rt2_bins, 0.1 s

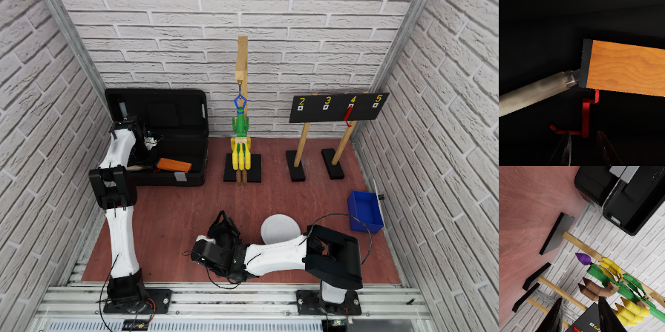R 227 32 157, 96 8 -26, 18 54 83, 35. L 512 386 66, 11 -1 -99, -9 -100 0, 26. Camera -140 -39 904, 62 -1 -79, 0 -100 1

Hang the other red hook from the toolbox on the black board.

0 128 128 129 128 127 128 157 127 127 123 130 129 126 184
